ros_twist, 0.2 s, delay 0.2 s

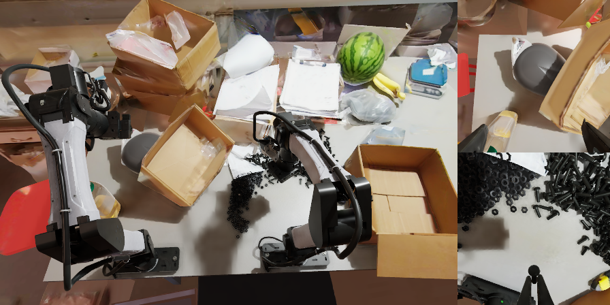R 216 -207 110, 0 -1 -100, 53 -85 1, 5. L 273 280 312, 48 2 -88, 3 -100 -1, 92. Camera -177 -34 865, 55 0 -83, -3 -100 -2

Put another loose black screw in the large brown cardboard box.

right_twist: {linear: {x: -0.072, y: -0.269, z: 0.072}, angular: {x: -0.02, y: 0.07, z: -0.38}}
right_gripper: {position: 0.000}
left_twist: {linear: {x: 0.000, y: 0.000, z: 0.000}, angular: {x: 0.00, y: 0.00, z: 0.00}}
left_gripper: {position: 0.092}
